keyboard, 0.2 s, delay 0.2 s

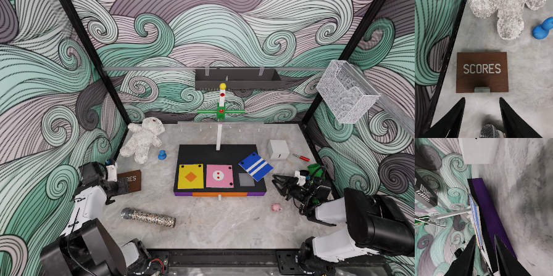R 316 726 367, -59 32 74, 15 94 -29, 34. L -385 706 323, -11 86 49, 97 -1 22, 57. Camera 792, 0 76 65, 100 0 0

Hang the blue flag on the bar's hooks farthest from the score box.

R> r1
